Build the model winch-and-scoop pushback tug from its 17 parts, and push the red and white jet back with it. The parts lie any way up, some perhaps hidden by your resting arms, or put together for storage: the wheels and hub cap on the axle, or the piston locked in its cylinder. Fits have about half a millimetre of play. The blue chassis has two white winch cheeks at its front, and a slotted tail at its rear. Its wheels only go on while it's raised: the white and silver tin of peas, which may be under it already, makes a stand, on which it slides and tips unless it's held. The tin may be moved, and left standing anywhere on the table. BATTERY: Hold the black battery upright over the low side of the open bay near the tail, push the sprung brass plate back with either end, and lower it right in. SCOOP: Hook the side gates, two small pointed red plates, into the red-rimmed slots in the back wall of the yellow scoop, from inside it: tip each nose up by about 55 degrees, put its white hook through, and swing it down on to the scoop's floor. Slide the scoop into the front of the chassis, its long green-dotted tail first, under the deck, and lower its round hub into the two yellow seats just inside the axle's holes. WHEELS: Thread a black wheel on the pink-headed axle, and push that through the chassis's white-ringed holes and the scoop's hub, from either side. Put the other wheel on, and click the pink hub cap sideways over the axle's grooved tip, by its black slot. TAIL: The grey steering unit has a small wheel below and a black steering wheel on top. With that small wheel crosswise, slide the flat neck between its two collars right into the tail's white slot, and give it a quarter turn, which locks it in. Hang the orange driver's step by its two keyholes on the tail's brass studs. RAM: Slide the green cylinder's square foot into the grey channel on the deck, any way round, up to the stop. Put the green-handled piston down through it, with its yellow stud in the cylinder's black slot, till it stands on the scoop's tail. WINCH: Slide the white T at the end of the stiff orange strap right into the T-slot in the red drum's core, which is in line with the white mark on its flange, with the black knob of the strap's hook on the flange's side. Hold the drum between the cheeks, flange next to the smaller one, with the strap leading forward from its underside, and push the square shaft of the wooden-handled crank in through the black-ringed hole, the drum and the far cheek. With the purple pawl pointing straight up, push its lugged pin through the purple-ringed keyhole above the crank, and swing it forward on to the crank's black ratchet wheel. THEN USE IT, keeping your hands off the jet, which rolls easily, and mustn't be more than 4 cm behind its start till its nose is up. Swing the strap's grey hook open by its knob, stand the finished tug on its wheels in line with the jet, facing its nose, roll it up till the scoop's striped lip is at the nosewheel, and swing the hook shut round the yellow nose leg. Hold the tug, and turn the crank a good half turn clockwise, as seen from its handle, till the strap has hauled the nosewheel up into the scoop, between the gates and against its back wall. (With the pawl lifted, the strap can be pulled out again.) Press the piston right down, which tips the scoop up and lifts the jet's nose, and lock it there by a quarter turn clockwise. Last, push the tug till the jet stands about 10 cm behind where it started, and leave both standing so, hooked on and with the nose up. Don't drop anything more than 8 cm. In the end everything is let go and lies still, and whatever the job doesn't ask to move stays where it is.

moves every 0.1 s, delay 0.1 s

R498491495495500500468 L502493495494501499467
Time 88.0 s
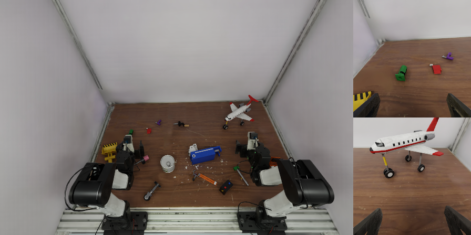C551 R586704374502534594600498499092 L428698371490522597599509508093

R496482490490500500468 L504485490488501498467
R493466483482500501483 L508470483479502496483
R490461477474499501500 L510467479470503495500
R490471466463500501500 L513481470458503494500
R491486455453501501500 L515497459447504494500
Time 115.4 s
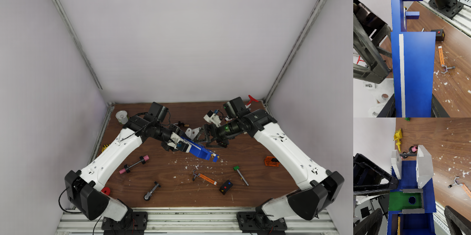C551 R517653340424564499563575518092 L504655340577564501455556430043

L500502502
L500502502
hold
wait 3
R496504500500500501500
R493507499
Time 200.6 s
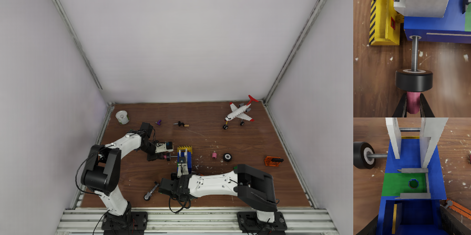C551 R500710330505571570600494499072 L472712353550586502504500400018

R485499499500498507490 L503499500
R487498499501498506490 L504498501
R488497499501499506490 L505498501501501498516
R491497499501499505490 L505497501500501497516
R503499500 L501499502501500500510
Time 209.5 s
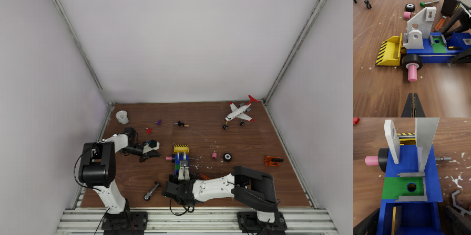C551 R497716331493566575600510501092 L467705352584554501500502400002

R499503497
R500502498
hold
hold
hold
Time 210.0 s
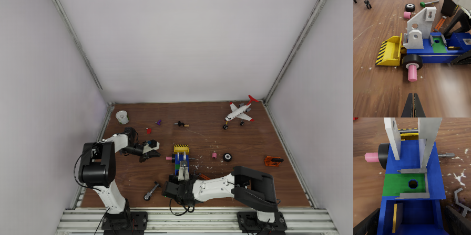C551 R496717330492568573599511501092 L467705352584554501500502400002

hold
R502495494
R502489488
R503476482 L505499495499493500540
R505463479 L510498491498487501540
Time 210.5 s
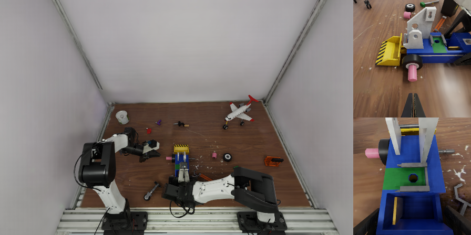C551 R496717327492568573599510502092 L467705352584554502501502400012

R513454490498504501492 L519497484497476502540
R521452501497506502492 L525496486498468504540
R542467516492510500484 L528497489497461505532
R558483526487513499486 L525495499498455505513
R569496532483515498492 L522493505498450504500
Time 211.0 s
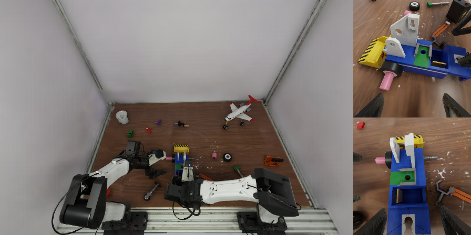C551 R502704325492571570599514497076 L476705338578559520525499403082

R573505529481513498500 L519493506497447504500
R569507526480511498500 L516493505497444503500
R566507524479509499500 L512494505498441503500
R563506524479509500500 L508496504499439504500
R563506523479508500500 L506491505502438504500
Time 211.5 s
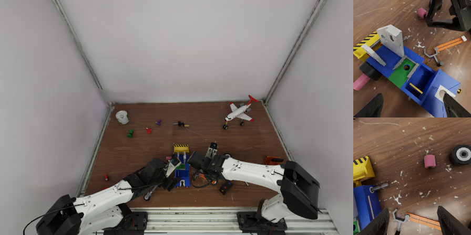C551 R534705343509586550593510466071 L492705327553570548567500426083

R561506521479507501500 L505487505504438504500
R559505521479506501500 L504486501506439504500
R547501518482503502500 L499492498507444504500
R535500517485501502500 L495497496507450504500
R518500507490497502500 L487507498508462504500
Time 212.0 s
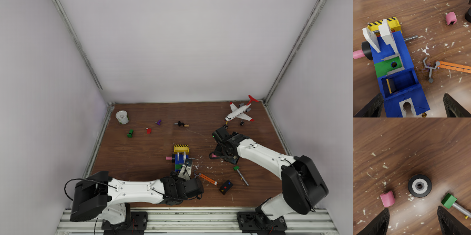C551 R557707353514595529586503449071 L502703322516575565596504471083

R506499500493496501500 L484512501509473504500
R499498497496495501500 L483512504509484504500
R499497499497497500500 L489509505509491503500
R500496501498497500500 L495503506509495502500
R500496501 L496501506509497502500
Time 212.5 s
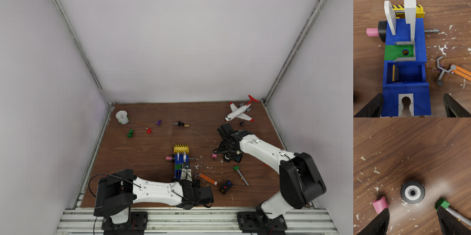C551 R560708353513597523586501450071 L500708321496575566600506499083

R500497501 L497500505508499503500
L497500505508499503500
L497500505508500504500
L497500505508500504500
L497500505507500503500
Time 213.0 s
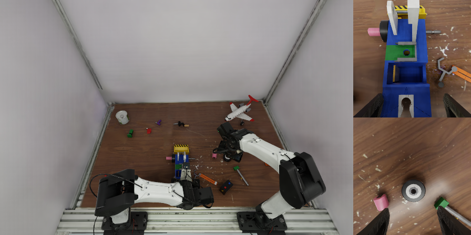C551 R559707353512597522588500452071 L500708321495573568600507500083

L497498504506499502500
L498497504504499501500
L500498502
hold
hold
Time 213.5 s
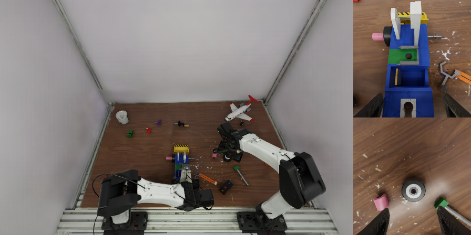C551 R559707353512597522588500452071 L499708322493569572600509501083

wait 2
R501509503 L498505504
R503516505 L496510508500500499500
R503519505 L496512510
R503521503 L496513512
R502519501500500500500 L499511513
